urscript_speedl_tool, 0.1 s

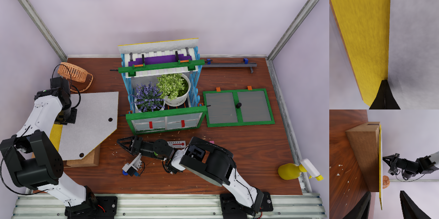R -184 787 217, -97 -1 23, 1 -100 -1, 51. L -449 789 312, -44 90 -2, 90 44 4, 0. Camera 875, -1 91 42, 100 1 0

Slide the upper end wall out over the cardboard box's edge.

speedl(in_tool([0.000, 0.000, 0.000, 0.00, 0.00, 0.00]), a=5) # right
rq_move(111) # right
speedl(in_tool([0.000, 0.000, 0.000, 0.00, 0.00, 0.00]), a=5) # left
rq_move(255) # left
